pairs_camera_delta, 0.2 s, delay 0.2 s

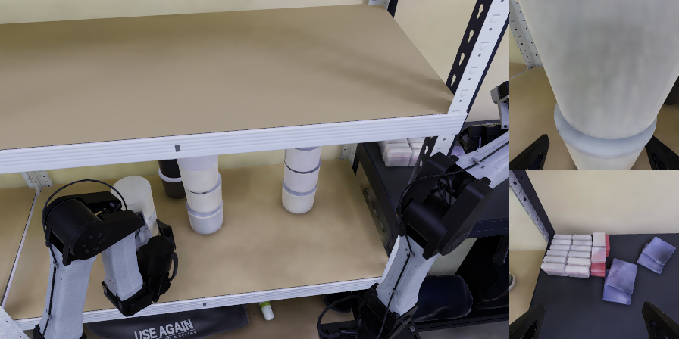R 489 -72 900, -11 -20 97, 99 -8 9, 95. L -284 149 1030, -41 -52 75, 91 -26 32, 95. Camera 880, 0 -71 -70

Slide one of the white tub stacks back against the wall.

R: position x=+0 y=+0 z=+0 | L: position x=+2 y=-9 z=+11 rotation rx=-0.1 ry=+2.4 rz=+0.5
